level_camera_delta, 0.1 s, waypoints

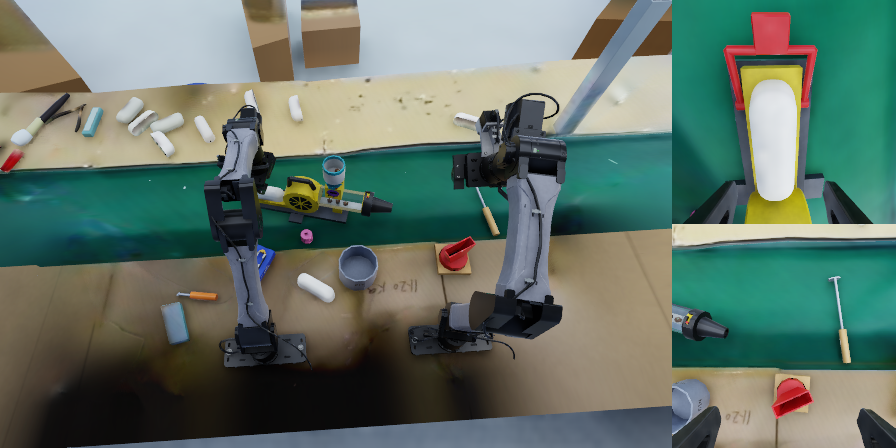R 290 671 489, -4 86 50, 100 1 5, 92. L -225 910 641, 1 100 10, 21 -10 97, 58. Camera 982, -2 88 48, 100 2 0

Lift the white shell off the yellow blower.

L498515498496500501501
